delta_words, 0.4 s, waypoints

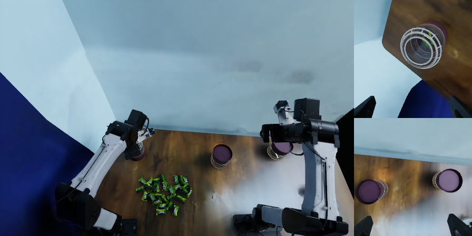R 384 656 384, -1 88 48, 100 0 3, 95. L -221 770 399, -29 89 34, 39 44 -81, 95. Camera 959, 0 82 57, 100 0 0

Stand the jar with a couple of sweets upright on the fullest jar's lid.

L right 28 down 32 away 11 tipnear 15 cw 15 tipleft 20
